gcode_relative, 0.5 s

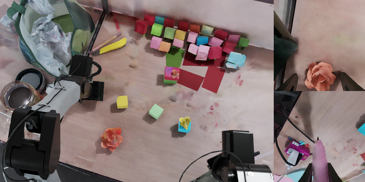R 225 -191 157, 14 -6 -99, 76 65 7, 26. L 391 291 14, 28 7 -96, 24 -97 0, 76. Camera 101 20 953, 34 10 -93, 29 -96 0

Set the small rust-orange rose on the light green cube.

T1 G91 G1 X0.0 Y0.0 Z0.0 A0.0 B0.0 C0.0 S0.0
T2 G91 G1 X0.2 Y-0.3 Z0.0 A-0.1 B0.1 C0.2 S63.4
